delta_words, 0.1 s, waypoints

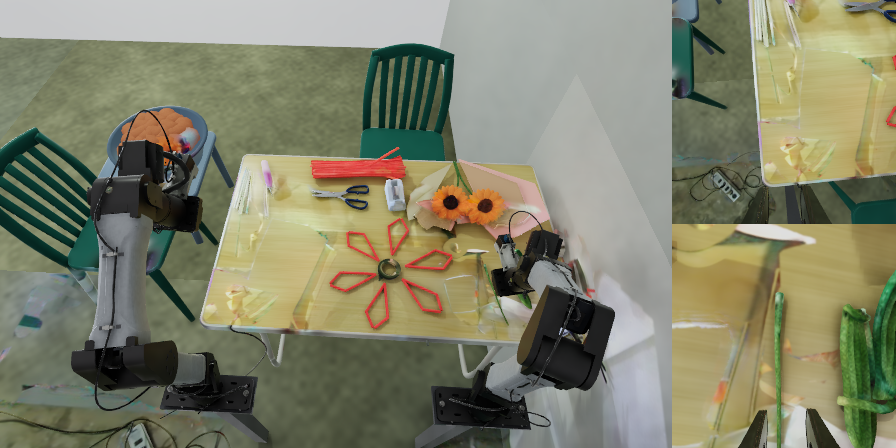R 429 931 460, 2 93 36, 99 -6 12, 25. L -302 663 479, 9 88 47, 99 -3 -14, 21. Camera 985, 0 82 57, 100 1 0

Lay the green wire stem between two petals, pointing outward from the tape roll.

R down 1 near 1 tipaway 0 open 1 L left 10 up 8 near 2 tipaway 1 ccw 3 open 1
